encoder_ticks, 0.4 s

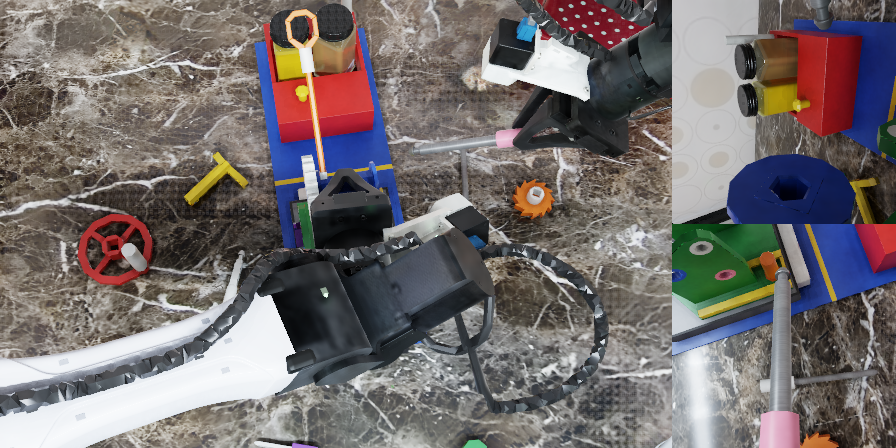R joints 5 107 102 -83 -34 -74, 347 -182 195, -1 57 -82, 98 -15 -12, 16. L joints -66 100 77 -35 -56 34, 288 -9 188, 87 7 -49, -49 -8 -87, 25. Camera 1 -2 853, 36 1 -93, 0 -100 -1
2101,3262,3207,1105,1657,1206,16,1295,3189,2922,1646,1411,2431,25

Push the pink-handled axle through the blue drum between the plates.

1965,3369,2999,1015,1471,744,0,1295,3189,2922,1646,1412,2429,0
